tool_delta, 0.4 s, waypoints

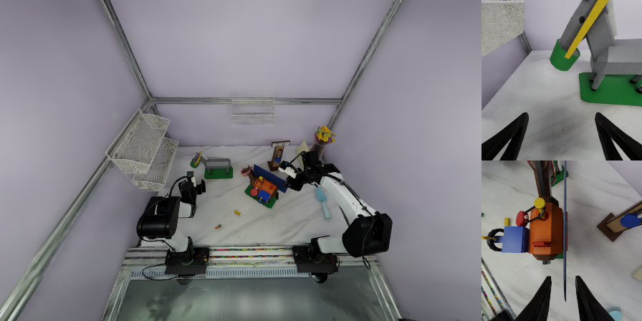R 250 707 435, -43 85 31, 57 -1 82, 32. L -273 812 502, -15 39 91, 99 7 13, 95. Camera 892, 1 77 63, 100 -1 0

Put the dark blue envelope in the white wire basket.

R495503509498499501499 L500500500
